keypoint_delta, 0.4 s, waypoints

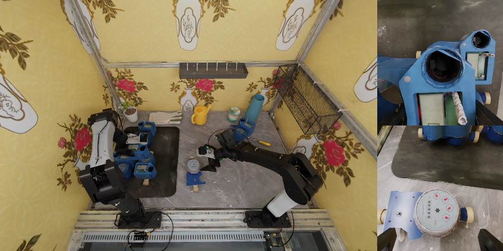R 61 756 392, -78 63 -1, -7 -8 99, 87. L -282 666 418, 26 96 11, 3 10 -99, 68. Camera 883, -1 76 65, 100 1 0

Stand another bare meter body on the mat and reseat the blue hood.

R495510499500498492496498501 L501501500499497519500501482
